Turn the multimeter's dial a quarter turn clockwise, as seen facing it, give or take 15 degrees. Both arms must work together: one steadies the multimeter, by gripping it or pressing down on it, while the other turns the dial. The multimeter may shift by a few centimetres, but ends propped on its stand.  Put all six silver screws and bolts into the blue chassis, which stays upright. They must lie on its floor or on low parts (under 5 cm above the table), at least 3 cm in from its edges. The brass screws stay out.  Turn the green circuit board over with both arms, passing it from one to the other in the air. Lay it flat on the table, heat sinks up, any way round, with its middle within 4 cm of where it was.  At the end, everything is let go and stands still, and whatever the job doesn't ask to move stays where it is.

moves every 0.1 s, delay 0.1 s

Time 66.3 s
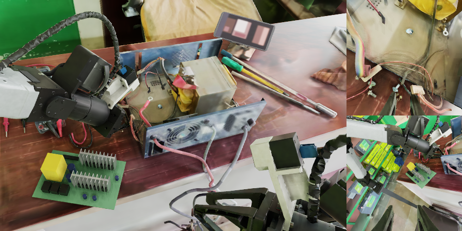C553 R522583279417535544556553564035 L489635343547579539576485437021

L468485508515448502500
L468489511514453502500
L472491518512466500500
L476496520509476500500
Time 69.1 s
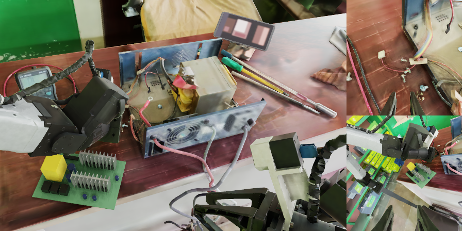C553 R522583279417535544556553564035 L480635346511572568599496489021

hold
L501504504
L502507509
L503511515
L504515519
L506517518
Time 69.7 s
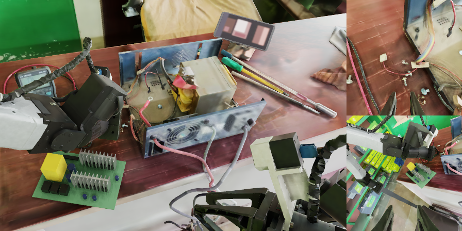C553 R522583279417535544556553564035 L479635348511572569599494490021

L505519513
L505519508
L505519506
L504518505
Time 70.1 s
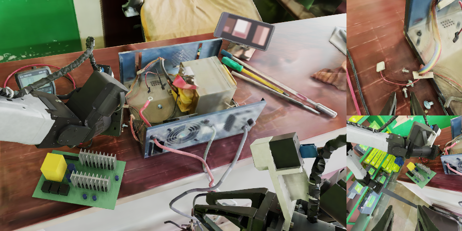C553 R522583279417535544556553564035 L480638351511572569599494490021

L503518504
L503515504
L503514503
L502514502499501502495
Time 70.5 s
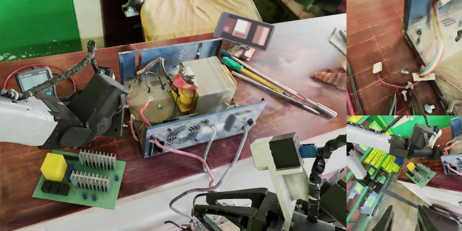C553 R522583279417535544556553564035 L480639352512571569599494489021

L502513502499501502495
L502513502
L501512501
L501506501
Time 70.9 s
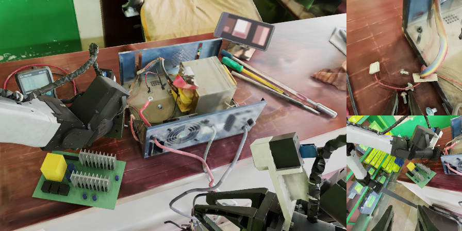C553 R522583279417535544556553564035 L481641352512571569599494489017

L499506499
L498506498498500502495
L498506498498500502495
L498506497498500501495
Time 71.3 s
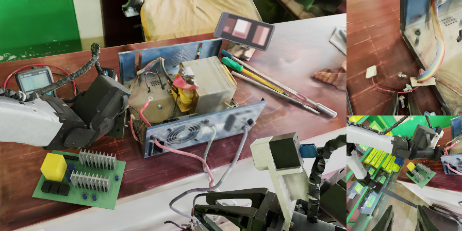C553 R522583279417535544556553564035 L481641353512571570599494489014

L498506496
L498506496498500501495
L498505496
L498500496
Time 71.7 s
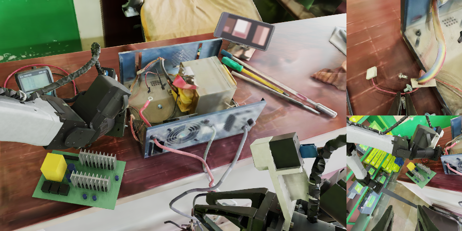C553 R522583279417535544556553564035 L481641354512571570599494489007

L498495496
L498485496
L499475497
L499475497
L499476498
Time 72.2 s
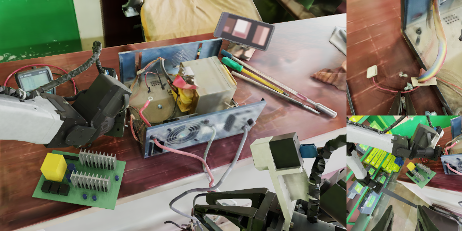C553 R522583279417535544556553564035 L481641353511573568599496489007

L501476500
L502476502503500497500
L503476503503500497500
L504477505504500497500
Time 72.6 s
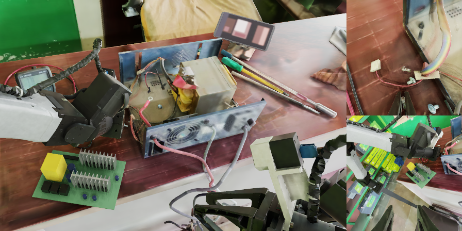C553 R522583279417535544556553564035 L479641351509575565599498488007

L505479506505500496500
L505484506505499497500
L504490506504500498500
L503495505503499498500
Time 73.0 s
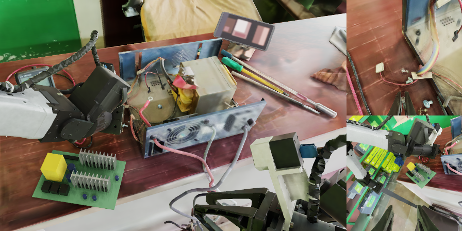C553 R522583279417535544556553564035 L480636351511574566599496488007

L502496504
L501498503
L501498502
hold
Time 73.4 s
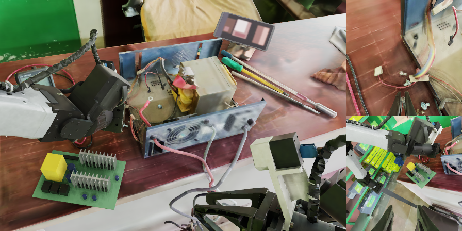C553 R522583279417535544556553564035 L481635352512573568599495488007

hold
hold
L498502500
L499502499
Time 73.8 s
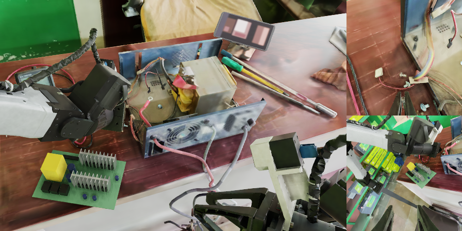C553 R522583279417535544556553564035 L481635353512572568599495488007

L499502499
L499502499
L499502499
L500502499
L500490499499501501500
L501477500499502500500
L513474506497515499500
L526474511495529498500
L537486514492542497500
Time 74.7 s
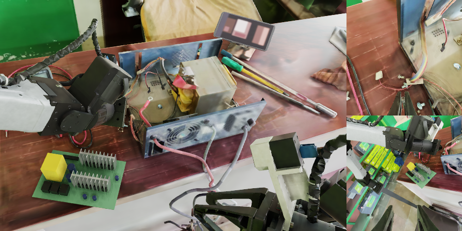C553 R522583279417535544556553564035 L483630354515572568599494484007

L541501513490550498500
L543518507488553500500
L542533498486553503500
L535537489486548503500
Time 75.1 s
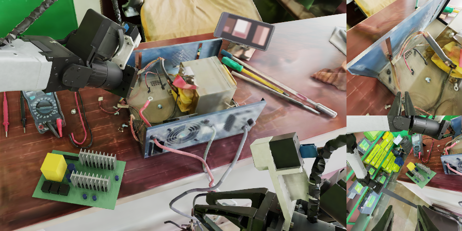C553 R522583279417535544556553564035 L494621365543571556585489448007

L530532485487542502500
L522527484488534501500
L517525485490527501500
L514528482490521501500
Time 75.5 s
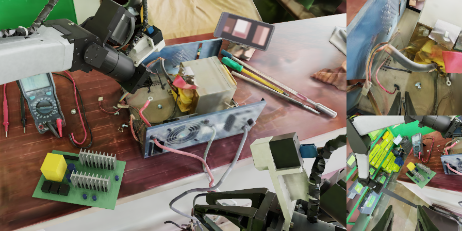C553 R522583279417535544556553564035 L503624367558574534562486423007

L514532481490517501500
L512532483491512501500
L510531485492509501500
L506526486493507501500
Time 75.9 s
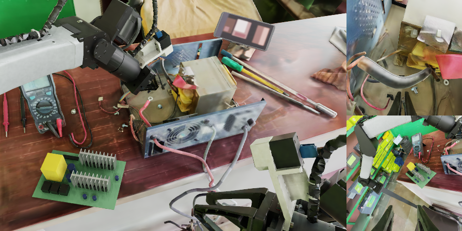C553 R522583279417535544556553564035 L507628367561576525554484417007

L505521488494506500500
L505517489495506500500
L505517489495505499500
L505517489495505499500
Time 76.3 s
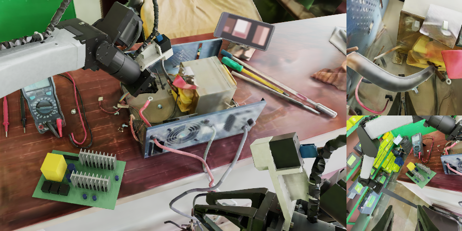C553 R522583279417535544556553564035 L507629367560576524553484417007

L505518489494505499500
L504518490495505500500
L503515492496503500500
L502505495
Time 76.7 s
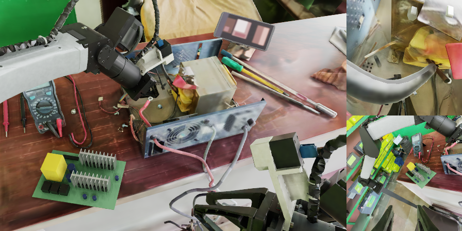C553 R522583279417535544556553564035 L507634365561577519550480416007

L502496498
L501495499
L500496500
L499496501
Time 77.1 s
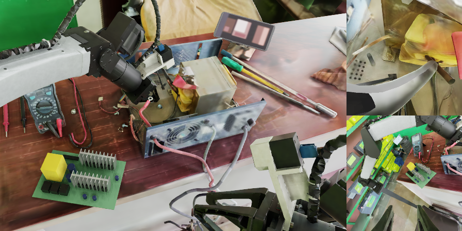C553 R522583279417535544556553564035 L508635363561577516549479415007

L499495501
L500493502
L500492502
L501491503
